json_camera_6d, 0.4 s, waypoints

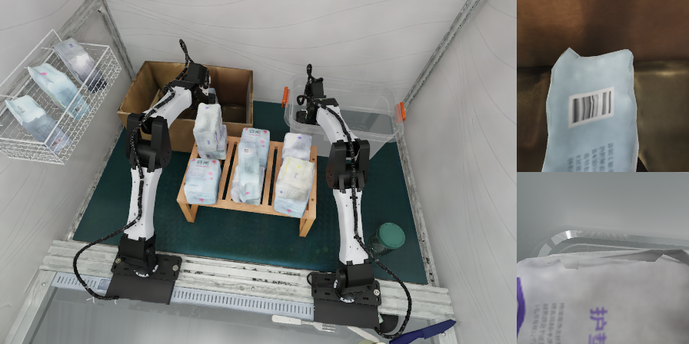R 205 -193 1106, 3 4 100, 100 7 -4, 74. L -206 -266 1087, 6 -6 100, 99 14 -6, 41. Camera 879, 3 -53 -85
{"right": {"position": [0.205, -0.193, 1.106], "rotation": [0.067, -0.997, 0.039, 0.997, 0.065, -0.036], "gripper": 0.074}, "left": {"position": [-0.206, -0.266, 1.087], "rotation": [0.136, -0.988, -0.070, 0.989, 0.140, -0.055], "gripper": 0.041}}

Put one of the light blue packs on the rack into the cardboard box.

{"right": {"position": [0.199, -0.187, 1.113], "rotation": [0.081, -0.995, 0.053, 0.997, 0.080, -0.021], "gripper": 0.092}, "left": {"position": [-0.204, -0.261, 1.095], "rotation": [0.128, -0.990, -0.063, 0.990, 0.131, -0.051], "gripper": 0.064}}
